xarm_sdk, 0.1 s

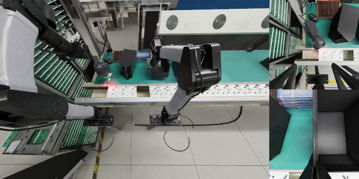R 417 -166 105, 50 0 -87, 0 -100 0, 4. L 274 270 300, 47 -1 -88, 0 -100 1, 92. Camera -99 -27 565, 52 1 -85, 0 -100 -2
right.set_servo_cartesian([417.5, -165.5, 104.8, -179.9, -30.0, -0.3])
right.set_gripper_position(36)
left.set_servo_cartesian([273.5, 270.3, 300.1, 179.0, -28.0, 0.7])
left.set_gripper_position(850)

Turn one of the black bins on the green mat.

right.set_servo_cartesian([415.8, -164.5, 90.1, -179.9, -29.7, -0.2])
right.set_gripper_position(0)
